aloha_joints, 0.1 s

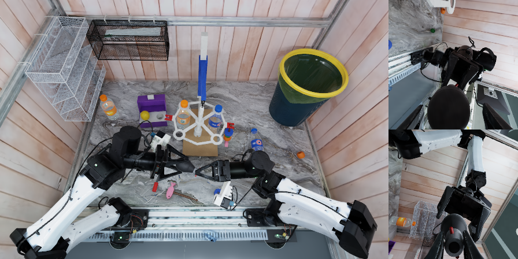R joints 52 52 26 31 -43 -104, 94 -1 292, -8 99 8, -30 -10 95, 20. L joints -38 49 56 -38 48 -76, 111 56 312, -1 -95 -33, 17 -32 93, 66. Camera -130 20 947, 50 -1 -86, -1 -100 1
[-0.668, 0.851, 0.978, -0.657, 0.832, -1.334, 0.73, 0.902, 0.901, 0.459, 0.537, -0.751, -1.817, 0.22]

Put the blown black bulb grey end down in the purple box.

[-0.681, 0.855, 0.944, -0.594, 0.812, -1.349, 0.73, 0.903, 0.899, 0.462, 0.538, -0.754, -1.816, 0.15]
